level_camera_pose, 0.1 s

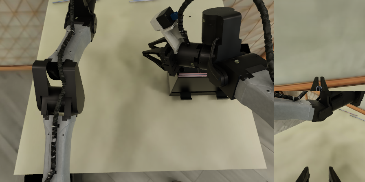R 44 432 298, -79 44 42, 50 10 86, 30. L -138 448 646, 9 -10 99, 99 -4 -9, 5. Camera 654, 2 92 38, 100 -2 0
R511608325421544542550510586030 L465612412509490599599496491005

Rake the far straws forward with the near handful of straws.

R511608325421545541550510586031 L466622413507482598600500493003
